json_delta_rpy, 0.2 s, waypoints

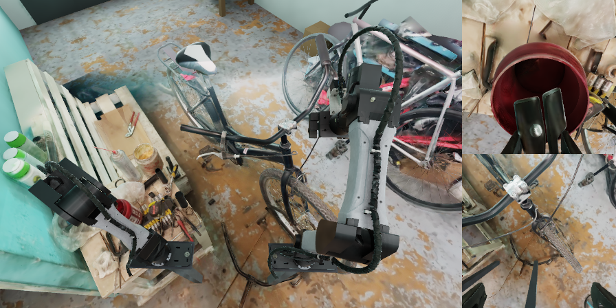R 283 -271 564, 47 0 -89, 0 -100 0, 93. L 160 461 218, 11 0 -99, 82 -56 9, 36. Camera -139 -25 1111, 53 3 -85, 2 -100 -3

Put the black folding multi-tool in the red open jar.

{"right": {"position": {"x": 0.0, "y": 0.0, "z": 0.1}}, "left": {"position": {"x": 7.1, "y": 7.6, "z": -17.2}, "rotation": {"roll": -1.7, "pitch": 1.2, "yaw": -0.5}, "grip": 0.00}}
